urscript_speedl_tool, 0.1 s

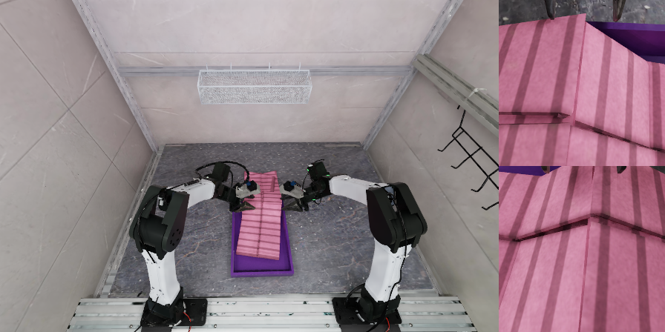R 143 741 413, -81 59 -3, -3 2 100, 47. L 10 730 411, 80 59 3, 4 -1 -100, 49. Camera 801, 0 77 64, 100 0 0

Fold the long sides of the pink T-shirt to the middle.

speedl(in_tool([0.000, 0.000, 0.000, 0.00, 0.00, 0.00]), a=5) # right
rq_move(124) # right
speedl(in_tool([-0.005, 0.000, 0.004, 0.00, 0.00, 0.00]), a=5) # left
rq_move(118) # left
